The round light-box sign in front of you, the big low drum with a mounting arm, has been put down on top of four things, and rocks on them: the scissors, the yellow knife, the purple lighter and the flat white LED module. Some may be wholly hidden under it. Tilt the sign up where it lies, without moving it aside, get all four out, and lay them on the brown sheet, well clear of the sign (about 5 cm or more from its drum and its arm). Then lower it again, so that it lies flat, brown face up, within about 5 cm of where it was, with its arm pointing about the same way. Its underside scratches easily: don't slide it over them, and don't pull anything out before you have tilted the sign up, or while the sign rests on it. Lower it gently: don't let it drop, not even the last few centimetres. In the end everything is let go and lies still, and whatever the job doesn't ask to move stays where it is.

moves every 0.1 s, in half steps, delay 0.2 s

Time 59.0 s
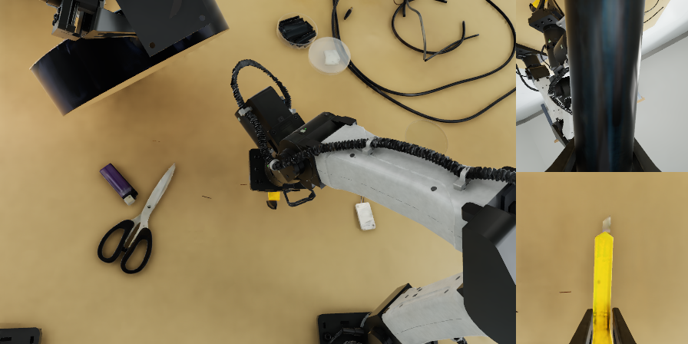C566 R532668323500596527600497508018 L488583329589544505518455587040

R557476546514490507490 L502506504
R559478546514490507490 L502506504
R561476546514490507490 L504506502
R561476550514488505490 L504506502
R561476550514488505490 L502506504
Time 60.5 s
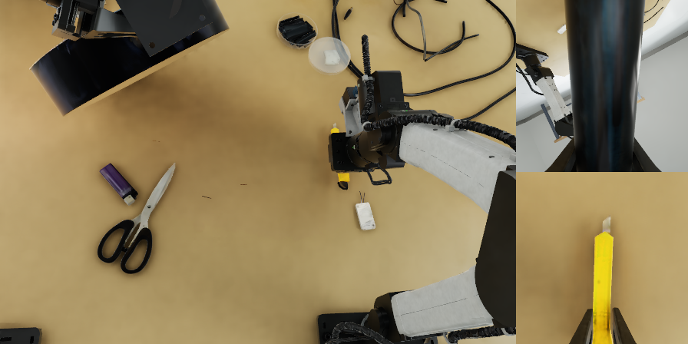C566 R563674335497596528599500511018 L488583329589544505518455587040

R493508522508498503490 L504506504
R495506520508498503490 L504506502
R495506520508498503490 L502506502
R495504516508498503490 L504506502
R493502514506498500490 L504506502
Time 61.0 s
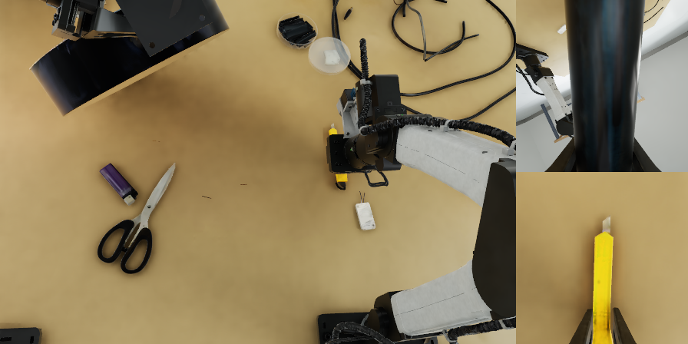C566 R563676336497596529599500512018 L488583329589544505518455587040

R493502510 L502506504
R495502510 L502506504
R495500508 L504506502
R495500508 L504506502
R496500506 L504506502
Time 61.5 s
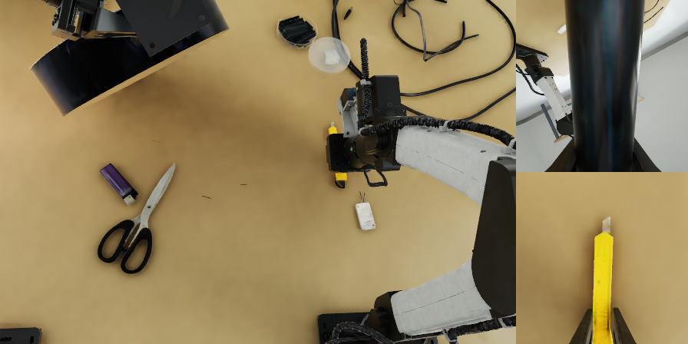C566 R563677337497595531599500512018 L488583329589544505518455587040

R498500506 L502506504
L504506502
L504506502
L504506504
L504506502
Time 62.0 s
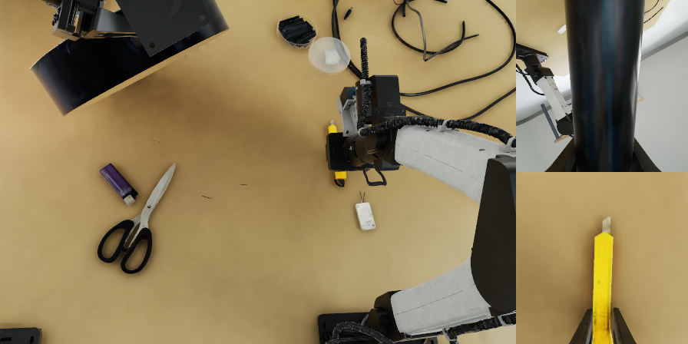C566 R563677338496595532599500512018 L488583329589544505518455587040

R500500500500500500522 L504506502
R500500500500500500522 L504506502
R500498500500500500519 L504506504
L504506502
L504506502
L504506502
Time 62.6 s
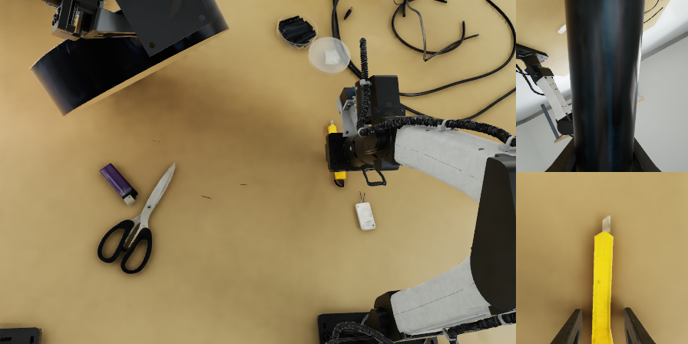C566 R563677338496595531599500512038 L488583329589544505518455587040

L504506504
R500484502 L504506504
R500472500 L504506502
R482452497504498500500 L504506502
R464432494506494502500 L504506502
R438430494512490503500 L504506502
R424442493514490503500 L504506504
R417462487514490503500 L504506502
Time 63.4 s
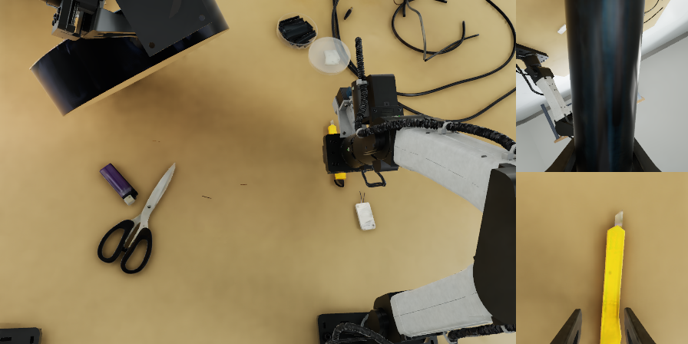C566 R559674336495595532599500516038 L488583329589544505518455587040

R421476483512492501500 L504506502
R425480483514494501500 L504506502
R427482487516496503500 L504506502
R424480493520496505500 L504506502
R422476499522496505500 L504506504
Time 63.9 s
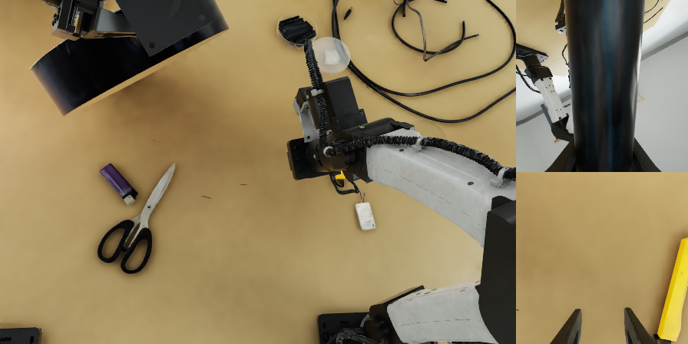C566 R539670331489593535595501530038 L488583329589545505518455587040

R420476501524496508505 L504506504
R418478501524496508505 L504506504
R418482501522496507505 L504506502
R418486501520496507500 L504506502
R418490503520496507500 L504506504
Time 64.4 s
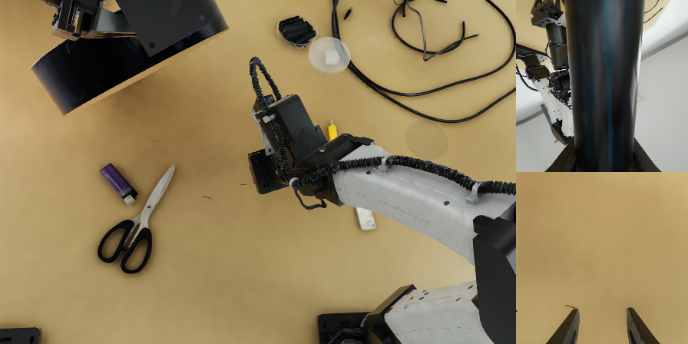C566 R522668327481589541591500541044 L488583329589545505518455587040

R413486506519496509500 L504506504
R407476510521496511505 L504506504
R401470514523494514505 L504506502
R397466513523494516505 L504506502
R397470511523494516500 L504506504
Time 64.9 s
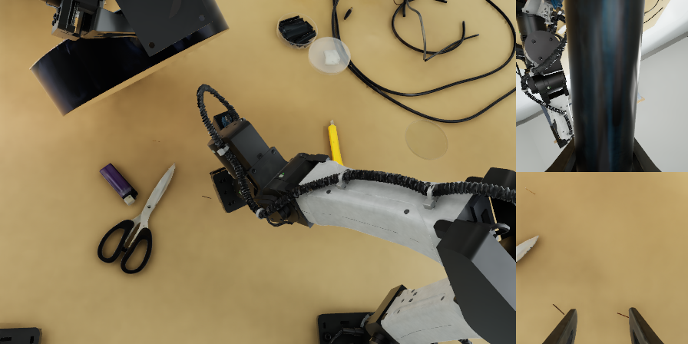C566 R507671321476587544587499550049 L488583329589545505518455587040

R397470511521494515500 L504506504
R397470509521494515500 L504506502
R397470509521494517500 L504506502
R395470507521494517500 L504506502
R397470507519494517500 L504506504
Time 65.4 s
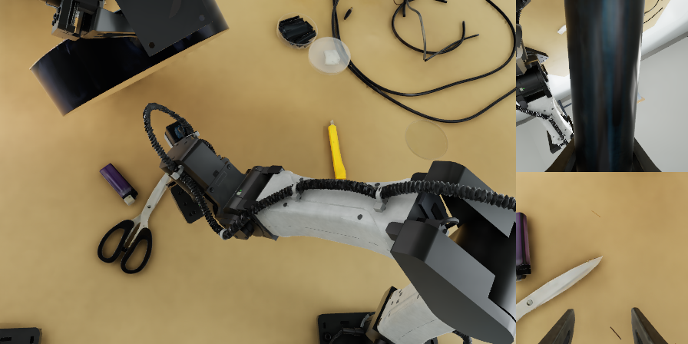C566 R489670318467582547581499559051 L488583329589545505518455587040

R405470510517496517500 L504506502
R421468513517498515500 L504506502
R433470514515498515500 L504506504
R441474512513500513500 L504506502
R445474512513500513500 L504506502
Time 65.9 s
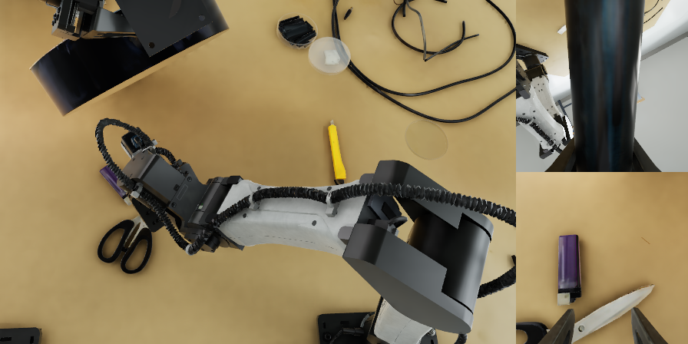C566 R475670315460578549576499565051 L488583329589545505518455587040

R451474513511500511500 L504506502
R455474513511500511500 L504506504
R461474513511500511500 L504506504
R463476514511500511500 L504506502
R461476511511500509500 L504506502
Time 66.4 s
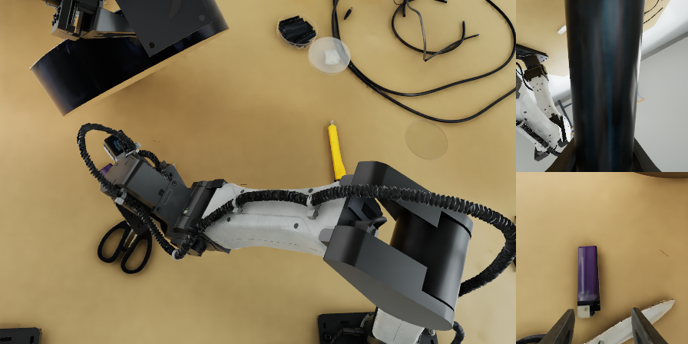C566 R469670315457576549575500566051 L488583329589545505518455587040

R459476511511500509500 L504506502
R461474513511500509500 L504506502
R469476514509502509500 L504506502
R477476517509502509500 L504506502
R479476517509504509500 L504506502
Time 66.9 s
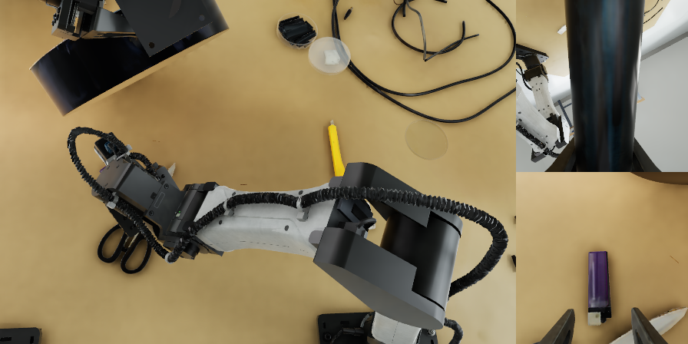C566 R466670314455575549574500568051 L488583329589545505518455587040

R479478517509504509500 L504506502
R479478517508504507500 L504506504
R481480513508502507500 L504506504
R486484507506502504500 L504506502
R496494504 L504506502
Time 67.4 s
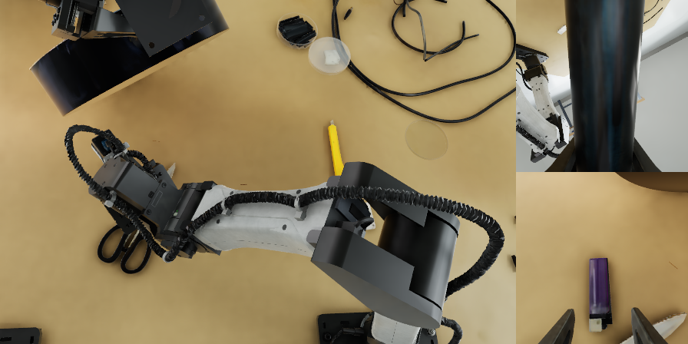C566 R464667316454572551574500567051 L488583329589545505518455587040

L504506502
L504506504
L504506502
L504506502
R498512500498498500500 L504506504
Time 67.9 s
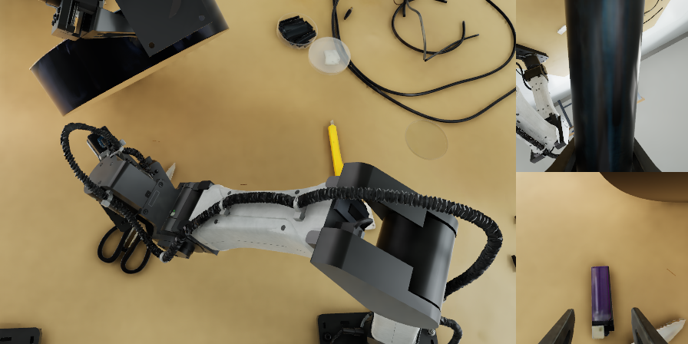C566 R463667316454571553575499567051 L488583329589545505518455587040

R496522500498496500500 L504506504
R494532502 L504506502
R492534503 L504506502
R494524502498496502500 L504506504
R494518504 L504506502
R494512506 L504506502
R493516508 L504506502
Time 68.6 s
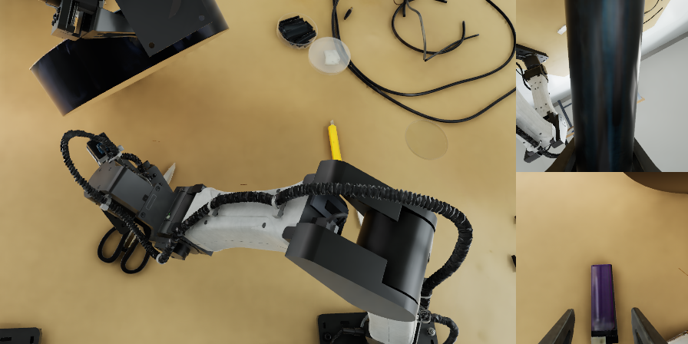C566 R462672317454571553574498567051 L488583329589545505518455587040

R496516504 L504506502
R494514504 L504506502
R492514503496496504500 L504506504
R492510503496496504500 L504506502
R496510502 L504506502
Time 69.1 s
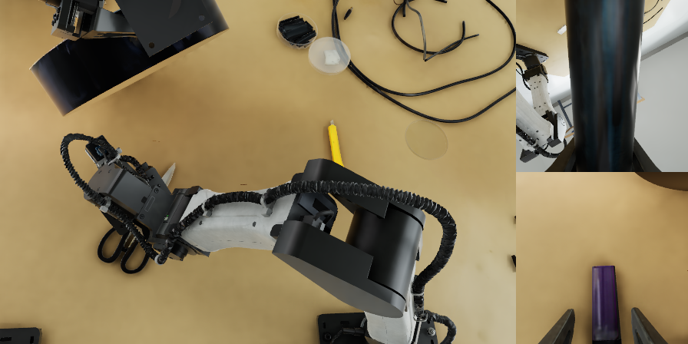C566 R461675317454571553574498568051 L488583329589545505518455587040

R498508502 L504506504
R498504502 L504506502
R500506502 L504506502
R500506502 L504506502
R502504502 L504506502
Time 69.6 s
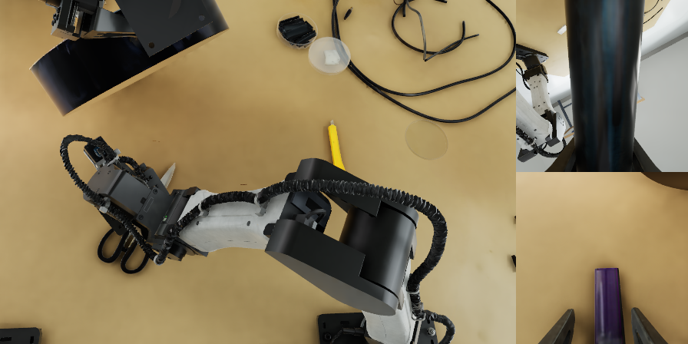C566 R460676317453571553573498568051 L488583329589545505518455587040

R502506502 L504506502
R502504502 L504506502
L504506502
R500504498 L504506504
R500502496 L504506502
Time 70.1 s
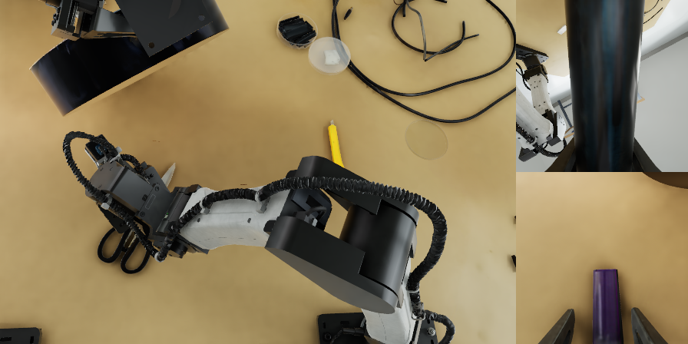C566 R461676318452571551573500569051 L488583329589545505518455587040

L504506502
L504506502
L504506502
R502502500500500498460 L504506504
R502502500500500498460 L504506502
R502502500500500498466 L504506502
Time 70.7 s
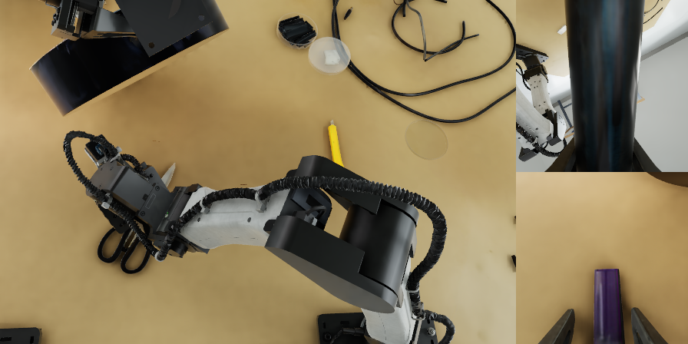C566 R460676317451571551572500569034 L488583329589545505518455587040

R504504498500500498476 L504506502
R504504498500500498476 L504506502
R504504498500500498476 L504506502
R506494494 L504506504
R511484491 L504506502
R519460483 L504506502
R528436476 L504506502
R540412473500506500490 L504506502
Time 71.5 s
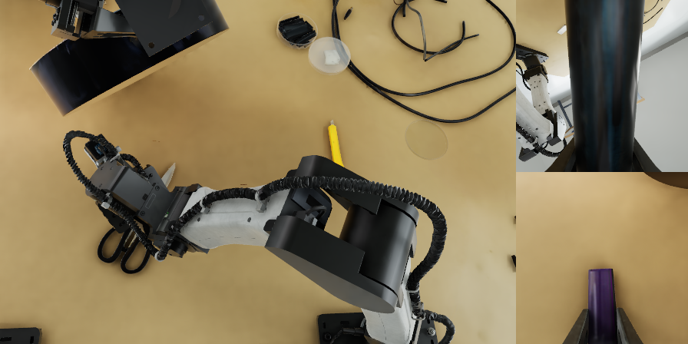C566 R460676317452571551572500569025 L488583329589545505518455587040

R546394473502508502490 L504506502
R565412490502518500490 L504506502
R584440507500528498490 L504506504
R598474526498536494490 L504506504
R606492541498540494490 L504506502
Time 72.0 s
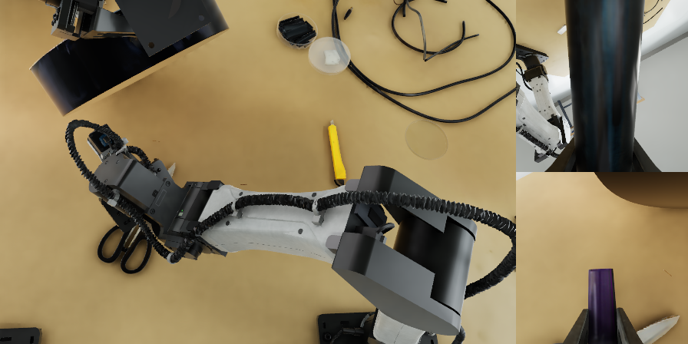C566 R466661315452570553574501567025 L488583329589545505518455587040

R607494553500544496490 L504506502
R605488555502544500490 L504506502
R599482553504542502490 L504506502
R597480550504542502490 L504506502
R597480550504544502490 L504506502
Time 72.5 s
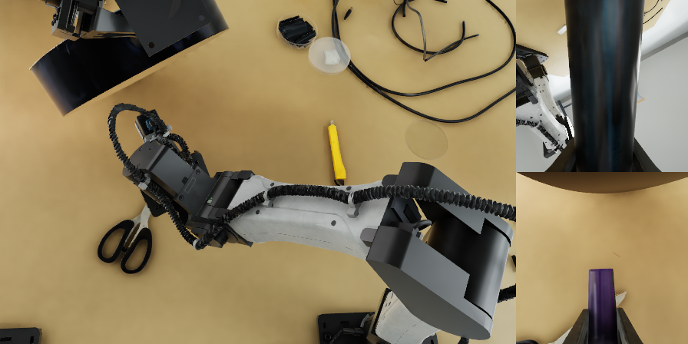C566 R483663324467573560587499549025 L488583329589545505518455587040

R597482550504544502490 L504506502
R597484548504542502490 L504506502
R599484547504542500490 L504506502
R599484545504542500490 L504506502
R599484545504542500490 L504506504
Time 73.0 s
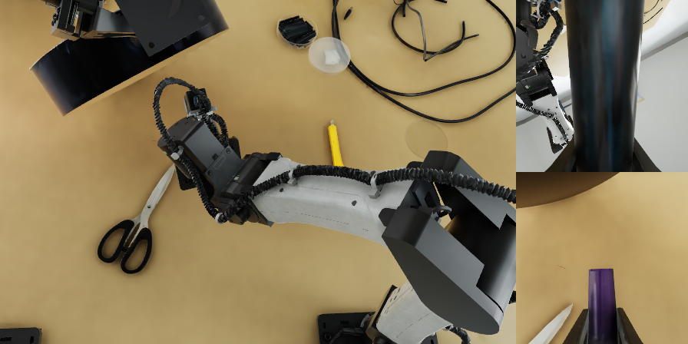C566 R498664335482572566596499527025 L488583329589545505518455587040

R599484543504542500490 L504506502
R599486543504542500490 L504506502
R598486540504542498490 L504506502
R598488540502542498490 L504506502
R598490540502542498490 L504506502
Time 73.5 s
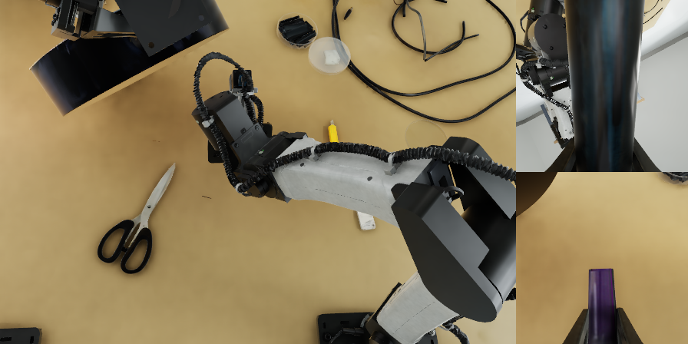C566 R514664345497572569600500504025 L488583329589545505518455587040

R593492544502542498490 L504506502
R589492546502542498490 L504506502
R587494548502542496490 L504506502
R589498546500542496490 L504506504
R589498544500542496490 L504506502
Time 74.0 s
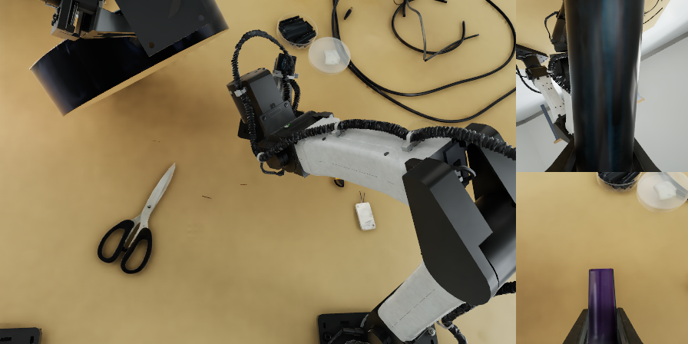C566 R530664355513572568598501481025 L488583329589545505518455587040

R584508538500538496490 L504506502
R572514531500534494490 L504506502
R555516518500526494490 L504506504
R536520508500518494490 L504506502
R524518504502514496490 L504506502
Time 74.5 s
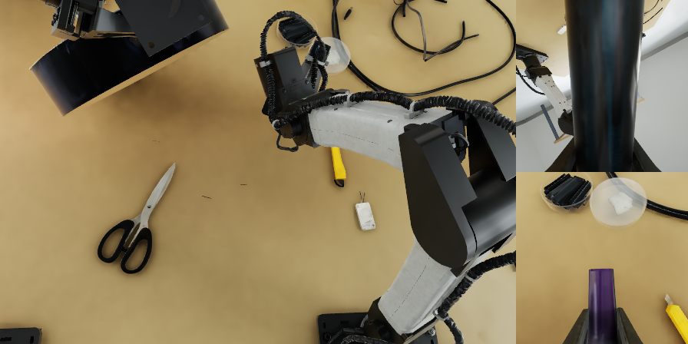C566 R543667363526572564593500463025 L488583329589545505518455587040

R518518505504512496490 L504506502
R518512507506512498490 L504506502
R516508507508510499490 L504506502
R516504507508510499490 L504506502
R516508503506508498490 L504506502
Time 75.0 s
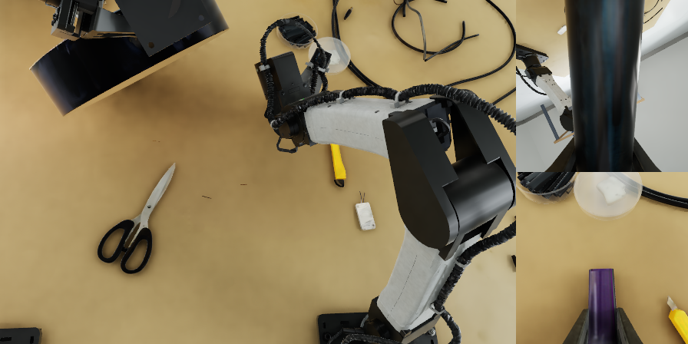C566 R545673364529573562591498459025 L488583329589545505518455587040

R516514499504508496490 L504506504
R516514497504508496490 L504506502
R516516495504508496490 L504506502
R518512493504508496490 L504506502
R518506493502508496490 L504506504
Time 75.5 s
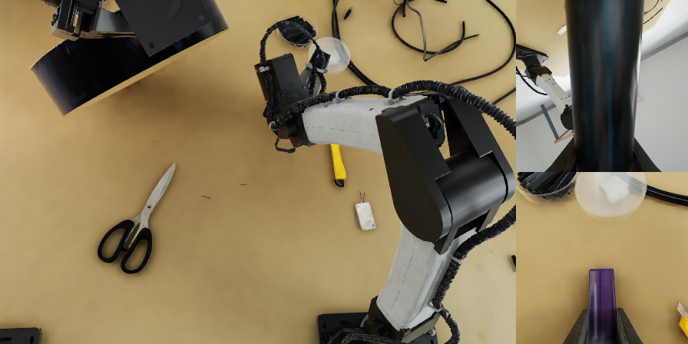C566 R544675365528573563591500459025 L488583329589545505518455587040

R518502493502508496490 L504506502
R518502493502508496490 L504506502
R518502495502508496490 L504506504
R518502493502508496490 L504506502
R516502495502508496490 L504506502
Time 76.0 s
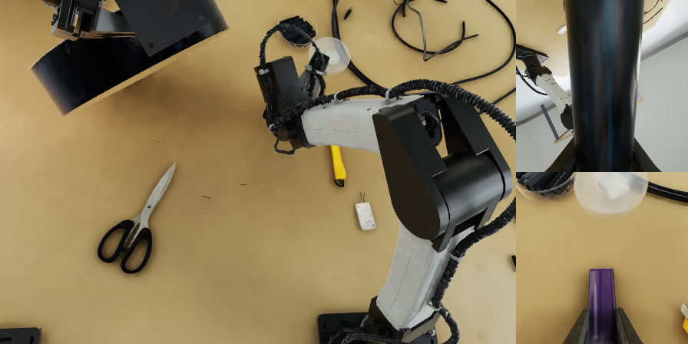C566 R545676365529572563591500459025 L488583329589545505518455587040

R512502495502506496490 L504506504
R506500496 L504506502
L504506502
L504506502
L504506504
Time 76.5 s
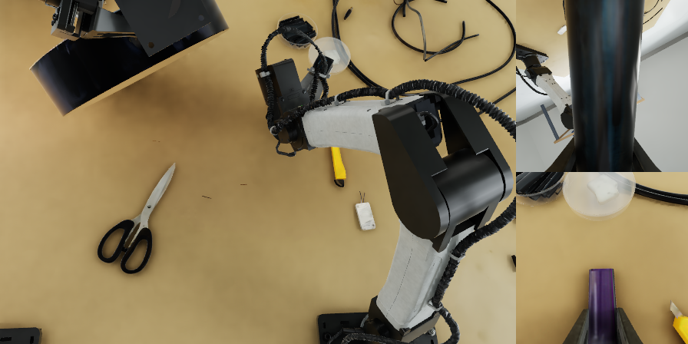C566 R547676364532571563589499455025 L488583329589545505518455587040

L504506502
L504506502
R498500500500498502522 L504506502
R498500500500498500522 L504506502
R498500500498498500519 L504506502
L504506502
L504506502
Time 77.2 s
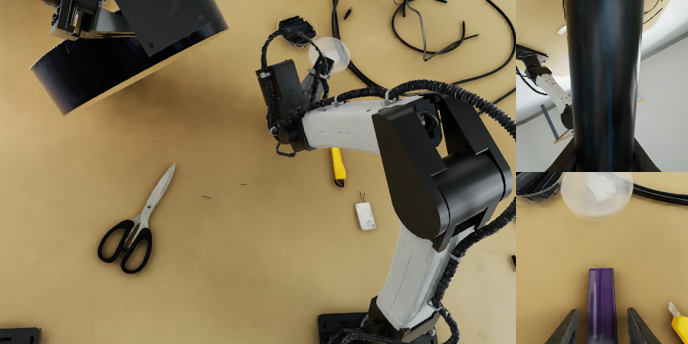C566 R547676364532571563589499455045 L488583329589545505518455587040

L504506502
R496488502 L504506504
R496476502 L504506502
R483456491498498502500 L504506502
R469438480496498504500 L504506502
R452434467496500506500 L504506502
R433436458495498510500 L504506502
R425454447493498510500 L504506502
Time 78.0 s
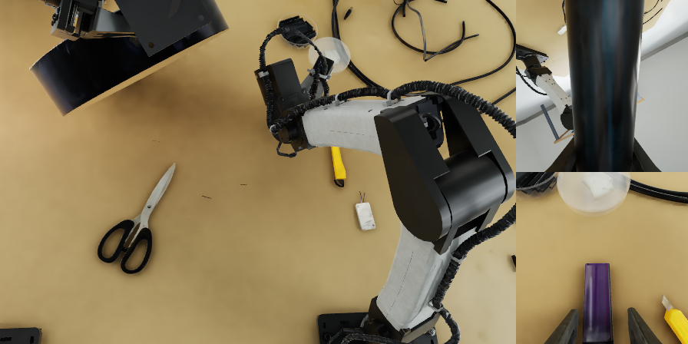C566 R546675362533573560589496455045 L488583329589545505518455587040

R432470437489502507500 L504506502
R436474436488504507500 L504506502
R436472438489504507500 L504506502
R438472438489504507500 L504506502
R440476436488504507500 L504506502
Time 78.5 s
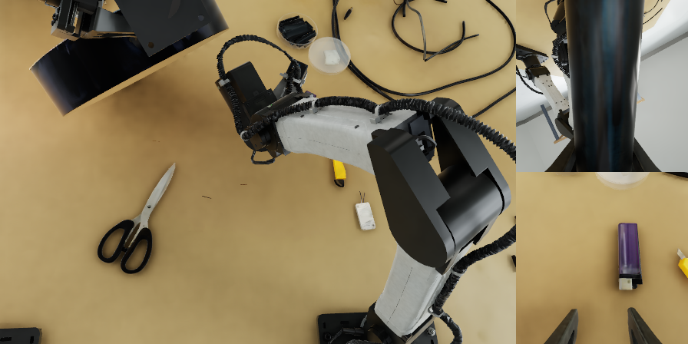C566 R530670352527577558591499459045 L488583329589545505518455587040

R440480434486504507500 L504506502
R438484432486504507500 L504506502
R438490430484502505494 L504506502
R441498426482502503494 L504506504
R443504426478502503494 L504506504
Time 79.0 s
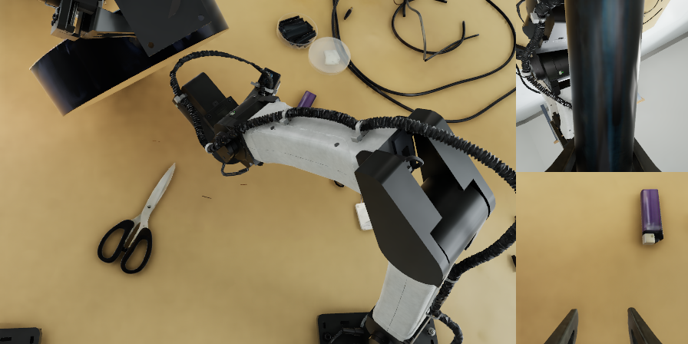C566 R516667342522580555591502460043 L488583329589545505518455587040

R445506424478504501500 L504506502
R447506424478504501500 L504506502
R447504422478504501500 L504506502
R449504423478502499495 L504506502
R451504423478502499495 L504506502
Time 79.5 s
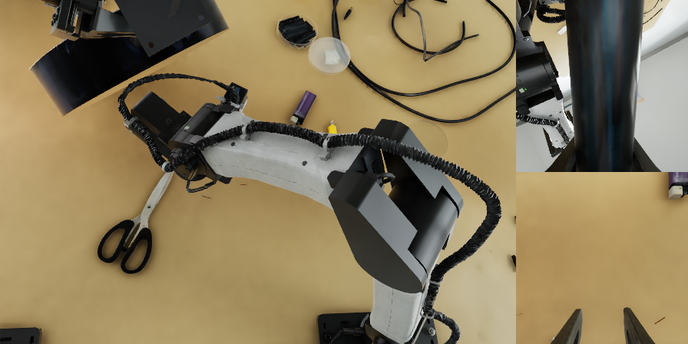C566 R501667331517585550592504461038 L488583329589545505518455587040

R451504423478502497500 L504506502
R453504421478502497500 L504506502
R453502421478502497500 L504506502
R455502421478502495500 L504506502
R459502423478504495500 L504506502
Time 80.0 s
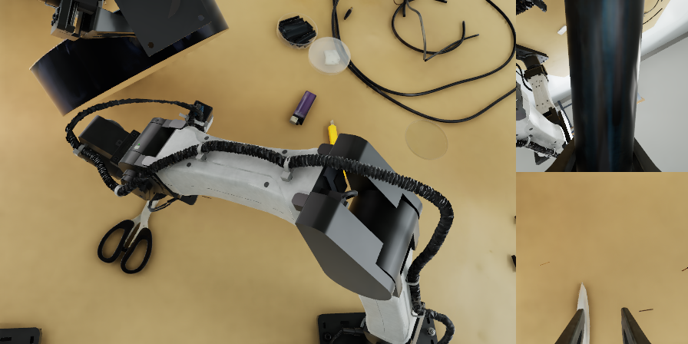C566 R487667320513589544592505462033 L488583329589545505518455587040

R467502430478504493500 L504506502
R482504437481504491500 L504506502
R492504445483502491500 L504506502
R497502450485502489500 L504506502
R499502456485502489500 L504506504
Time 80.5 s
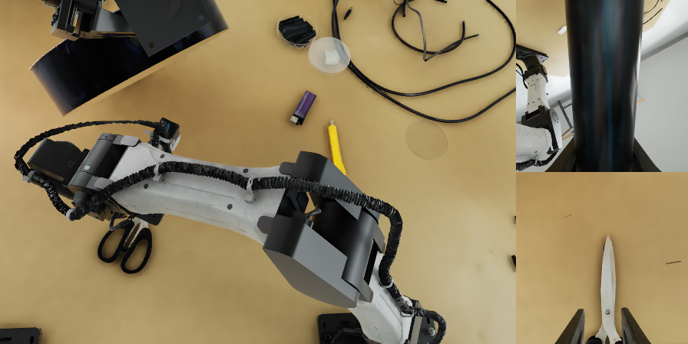C566 R476667311510592538592506462033 L488583329589545505518455587040

R501502460487502491500 L504506502
R504502462487502489500 L506506502
R510502465489500489500 L504506502
R506502466489500489500 L504506502
R506502464489500489500 L504506502
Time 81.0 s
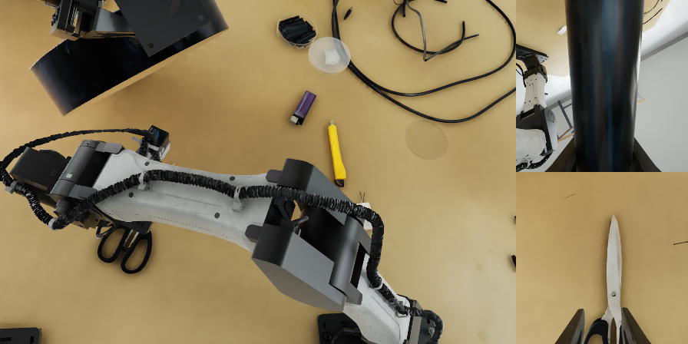C566 R473667308509593535592506462033 L488583329589545505518455587040

R504502464489500489500 L504506502
R508502468489500489500 L506506502
R516502471491500489500 L504506502
R520502475491502489500 L504506502
R520502477491500487500 L504506504
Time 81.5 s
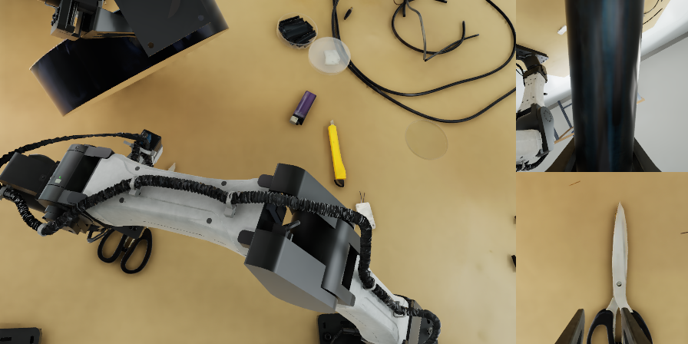C566 R470667306508594534592505462033 L488583329589545505518455587040

R520502477491500487500 L506506502
R520502477491500487500 L504506502
R517502479493500489500 L504506502
R515500485495500492500 L506506502
R511500493496500494500 L504506502
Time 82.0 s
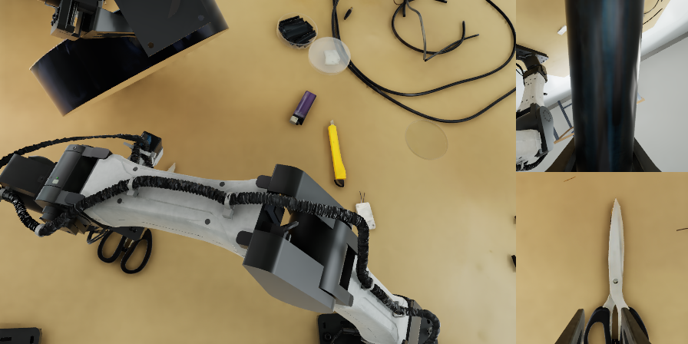C566 R471668304511594531592502462033 L488583329589545505518455587040

R506500498 L504506502
L506506502
L506506502
L504506502
L504506504
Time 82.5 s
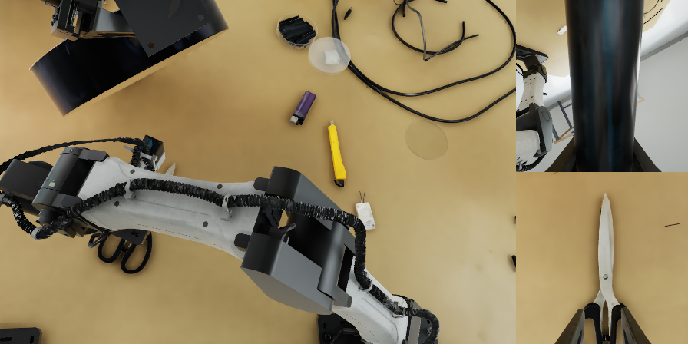C566 R473668303514595529592499462033 L488583329589545505518455587040

R504510506502500502511 L506506502
R507522509502500502511 L506506502
R511532513502500502506 L504506502
R509536517 L504506504
R499522518504498506500 L504506502
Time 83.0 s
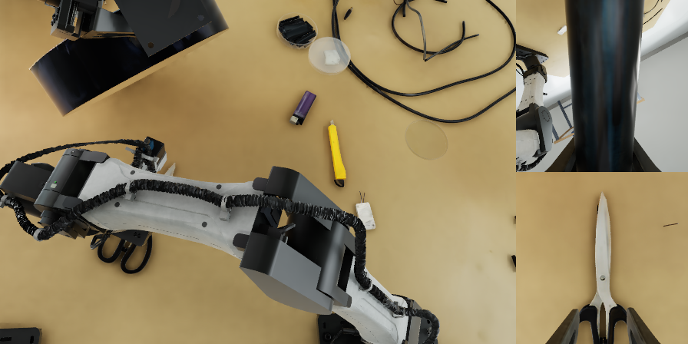C566 R475670302516594529592496462043 L488583329589545505518455587040

R495518520503498508500 L504506502
R495518522503498508500 L506506502
R499522522504498506500 L506506502
R499518520504498506500 L504506502
R497518518504498506500 L504506504
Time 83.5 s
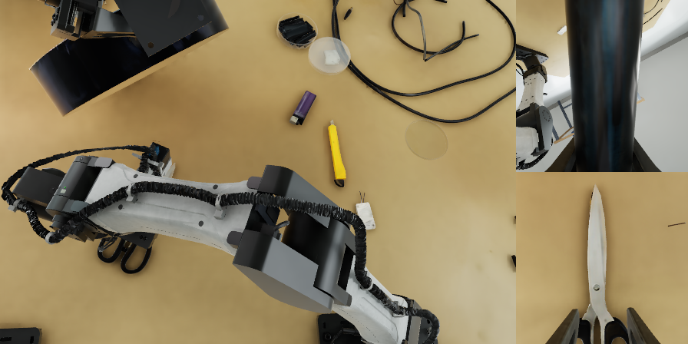C566 R475674303515594529592497462043 L488583329589545505518455587040

R497520516502498504500 L506506502
R497518516 L506506502
R497520516 L504506504
R497520514 L506506502
R497518512 L506506502
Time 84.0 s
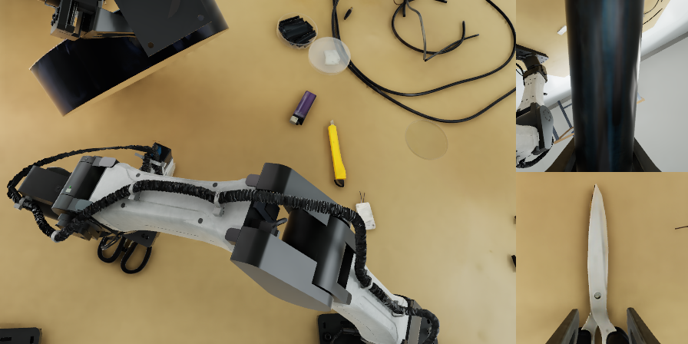C566 R475676304515595529592498461043 L488583329589545505518455587040

R497514512 L504506502
R499514510 L506506502
R499512510 L506506502
R499512510 L504506504
R499510510 L504506502
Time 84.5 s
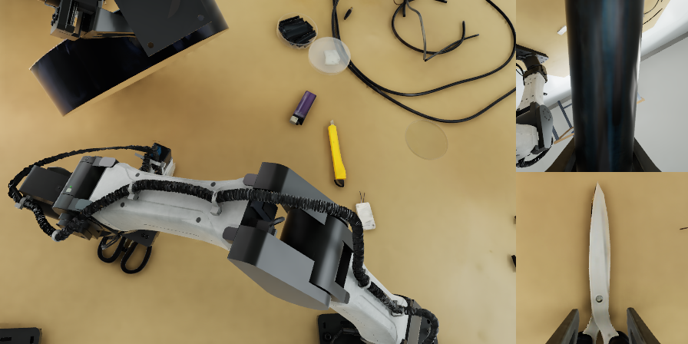C566 R475677305514595529592498462043 L488583329589545505518455587040

R497506508 L506506502
R498506506 L506506502
R500506506 L506506502
R500502506 L504506502
R500498506 L506506502
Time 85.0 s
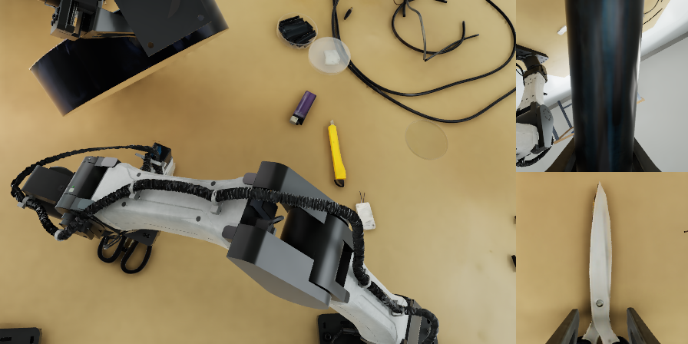C566 R475677305514595529593498463043 L488583329589545505518455587040

R500498506502500502460 L506506502
R498498506502500504460 L506506502
R502498502502500502478 L506506502
R504498502500500500481 L506506502
R504498502500500500481 L506506502
R504498502500500500481 L506506502
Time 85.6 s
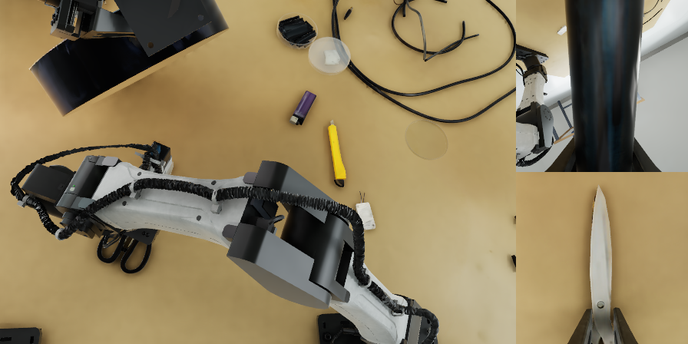C566 R475677306513595530593499463019 L488583329589545505518455587040

R502488500 L506506502
R502476498 L506506504
R504452498 L506506502
R508426497 L506506502
R528410502500494500490 L506506502
R548400507500488502484 L506506502
R569406517502484504484 L506506502
R583422523502480504485 L506506502
